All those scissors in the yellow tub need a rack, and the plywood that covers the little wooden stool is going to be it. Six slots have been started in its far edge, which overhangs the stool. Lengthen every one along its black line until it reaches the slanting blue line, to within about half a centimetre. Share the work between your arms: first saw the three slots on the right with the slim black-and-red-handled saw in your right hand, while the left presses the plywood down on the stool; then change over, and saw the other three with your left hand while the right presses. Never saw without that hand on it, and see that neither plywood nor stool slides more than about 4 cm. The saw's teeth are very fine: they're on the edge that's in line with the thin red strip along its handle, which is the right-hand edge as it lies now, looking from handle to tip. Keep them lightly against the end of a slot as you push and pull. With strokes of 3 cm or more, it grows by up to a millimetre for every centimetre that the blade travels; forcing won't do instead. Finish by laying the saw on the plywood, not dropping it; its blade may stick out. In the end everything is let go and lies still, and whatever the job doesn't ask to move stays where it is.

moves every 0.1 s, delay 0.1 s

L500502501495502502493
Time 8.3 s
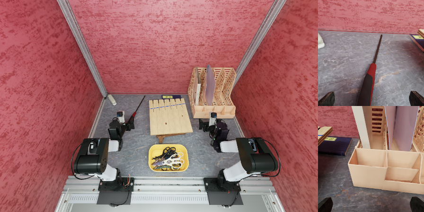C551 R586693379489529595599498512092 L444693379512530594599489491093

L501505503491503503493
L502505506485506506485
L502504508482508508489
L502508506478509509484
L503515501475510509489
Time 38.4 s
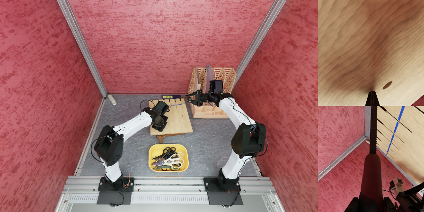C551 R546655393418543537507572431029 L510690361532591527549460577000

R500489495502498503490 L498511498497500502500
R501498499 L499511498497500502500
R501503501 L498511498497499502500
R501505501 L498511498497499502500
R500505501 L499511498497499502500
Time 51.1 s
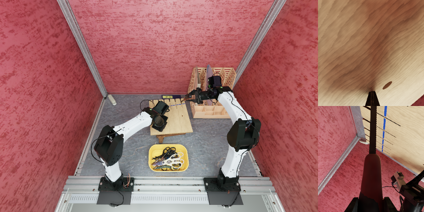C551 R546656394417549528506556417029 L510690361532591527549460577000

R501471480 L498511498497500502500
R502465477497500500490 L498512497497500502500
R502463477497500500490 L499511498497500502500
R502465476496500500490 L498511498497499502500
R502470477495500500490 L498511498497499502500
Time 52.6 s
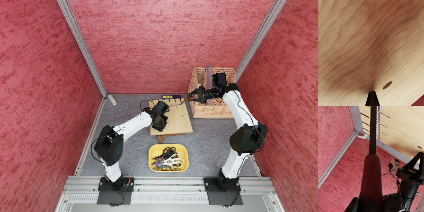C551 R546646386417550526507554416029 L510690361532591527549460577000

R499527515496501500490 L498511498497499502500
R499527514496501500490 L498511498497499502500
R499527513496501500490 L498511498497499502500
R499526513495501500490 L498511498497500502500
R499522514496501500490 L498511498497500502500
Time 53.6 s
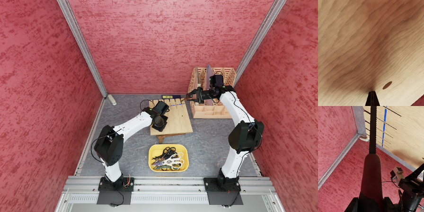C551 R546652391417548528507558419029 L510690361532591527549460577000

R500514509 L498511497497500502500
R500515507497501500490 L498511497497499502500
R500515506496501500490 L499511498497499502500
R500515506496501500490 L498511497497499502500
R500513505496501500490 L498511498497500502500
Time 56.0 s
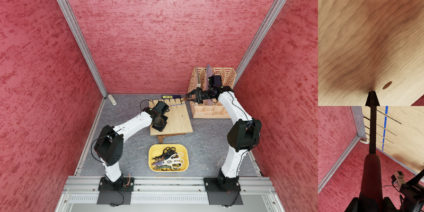C551 R546655393418549528506556418029 L510690361532591527549460577000

R501475490520499502490 L498511498497500502500
R495487503522499502490 L498511497497499502500
R490500512521499502490 L498512497497499502500
R483501511515500502490 L498511498497499502500
R480492507511500502490 L498511497497500502500
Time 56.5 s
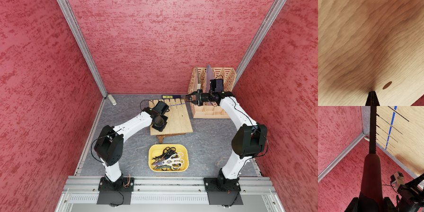C551 R544655392417544535506569428029 L510690361532591527549460577000

R478483503508499502490 L498512497497500502500
R479482500507498502490 L498511497497500502500
R482484498505498502490 L498511497497499502500
R488485501504500502490 L498512497497499502500
R495486503504502502490 L498511497497499502500
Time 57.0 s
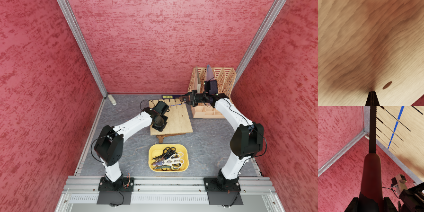C551 R537654391416543535507571430029 L510690361532591527549460577000

R496484501502502501490 L498511497497500502500
R495482497500502501490 L498511497497500502500
R496482497 L498512497497500502500
R498486498 L498511497497499502500
R501489499 L498512498497499502500
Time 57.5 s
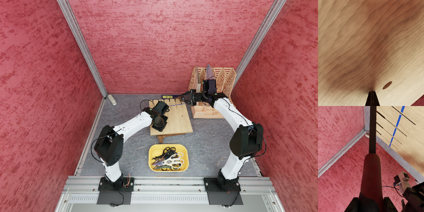C551 R534653391416543535506570428029 L510690361532591527549460577000

R502489500 L498511498497499502500
R502488500503501500490 L498511497497500502500
R502488500503501500490 L498511497497500502500
R502488500503501500490 L498512497497500502500
R502490499 L498511497497499502500
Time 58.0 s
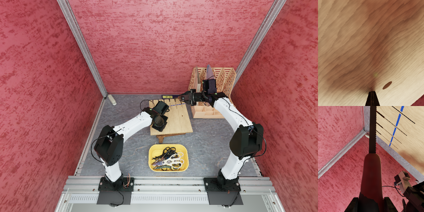C551 R535652391417543535506569428029 L510690361532591527549460577000

R501492499 L498511497497499502500
R501493499 L498512497497499502500
R501495499 L498512497497500502500
L498511497497500502500
L498512497497500502500
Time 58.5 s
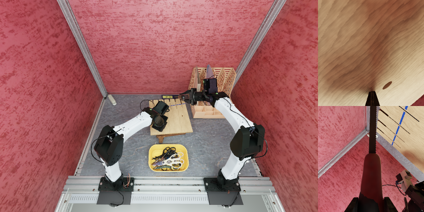C551 R535649391417542536505571430029 L510690361532591527549460577000

L498511497497499502500
L498511497497499502500
R500499499499499501490 L498511497497499502500
R499497497498499501490 L498512497497500502500
R498494494496498501490 L498511498497500502500
R497492493495498501490 L498512497497500502500
R498489491493498501490 L498511497497499502500
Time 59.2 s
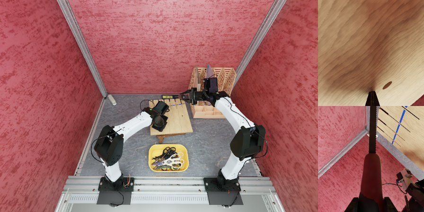C551 R535648390417543536505570429029 L510690361532591527549460577000

R498489489490498501490 L498511498497499502500
R498492491486498501490 L498512497497499502500
R498497494483498500490 L498511497497500502500
R498502492481498500490 L498511497497500502500
R499509489479498499490 L498511497497500502500
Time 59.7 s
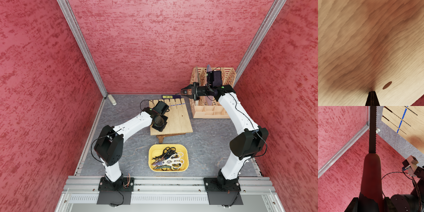C551 R535634388416543534505567426029 L510690361532591527549460577000

R498525493481498499490 L498511497497499502500
R498533500484498499490 L498511498497499502500
R497542508487499499490 L499511497497499502500
R496546513489499500490 L498512497497500502500
R496547515491499500490 L498511497497500502500
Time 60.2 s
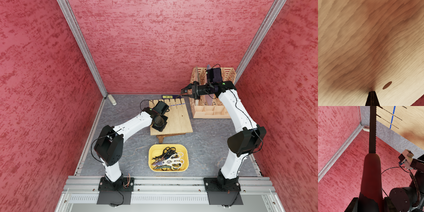C551 R535636386417547529506560420029 L510690361532591527549460577000

R497551516491499500490 L498511497497500502500
R497550518492499500490 L498511497497499502500
R496547518493499500490 L498512497497499502500
R496544518494499500490 L498511497497499502500
R497544518495499500490 L498511497497500502500
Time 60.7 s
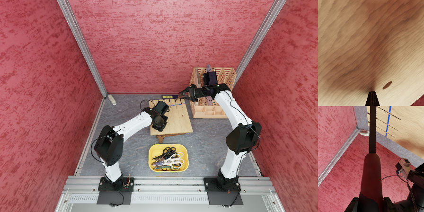C551 R534647390417549527506556418029 L510690361532591527549460577000

R498526508495499500490 L498511497497500502500
R499509498495499500490 L498511498497500502500
R501493489496499501490 L499511497497499502500
R501481482496499501490 L498511497497499502500
R501471477497499501490 L498511498497499502500
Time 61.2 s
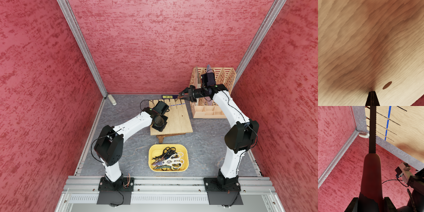C551 R534648391417549526506555417029 L510690361532591527549460577000

R502464473497499501490 L498512498497500502500
R501481482497499501490 L498511497497500502500
R501504492495499500490 L498511497497500502500
R499525502493499500490 L498511497497499502500
R498536508492499500490 L498511497497499502500
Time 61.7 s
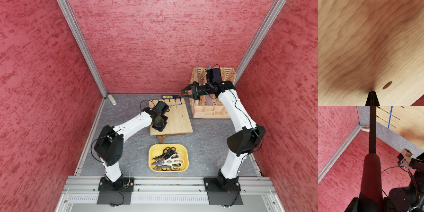C551 R535637385417548528506557418029 L510690361532591527549460577000

R497541512493499500490 L498512497497499502500
R497542515494499500490 L498511498497500502500
R496542517495499500490 L498511497497500502500
R496545518495499500490 L498511497497500502500
R496546518494499500490 L498511497497499502500
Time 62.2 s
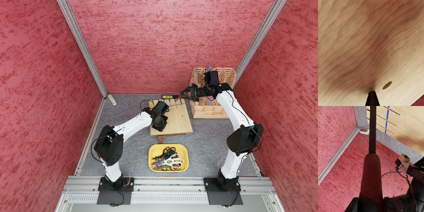C551 R534644388417549527506556417029 L510690361532591527549460577000

R497546518494499500490 L498512497497499502500
R498528508495499500490 L498512497497499502500
R499510497495499500490 L498511498497500502500
R500493488495499500490 L498511497497500502500
R501482482495499500490 L498511497497500502500
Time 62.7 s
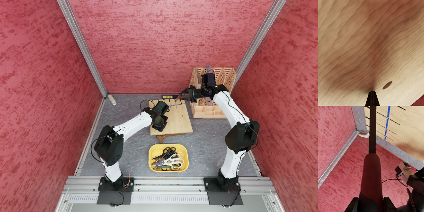C551 R534649390417549526506554416029 L510690361532591527549460577000

R502471477496499500490 L498512497497499502500
R503466474497499500490 L498511497497499502500
R502484482496499500490 L498511497497499502500
R500506492495499500490 L498511498497500502500
R499526501493499500490 L498512498497500502500
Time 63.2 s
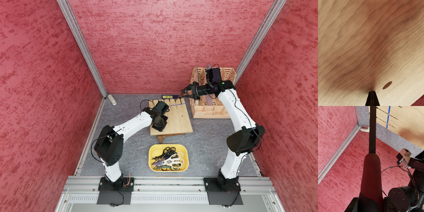C551 R535636384417548527506556417029 L510690361532591527549460577000

R498536507493499500490 L498511497497500502500
R498538511494499500490 L498511497497499502500
R497537513495499500490 L498512497497499502500
R497539514495499500490 L498512497497499502500
R496543516495499500490 L498511498497500502500
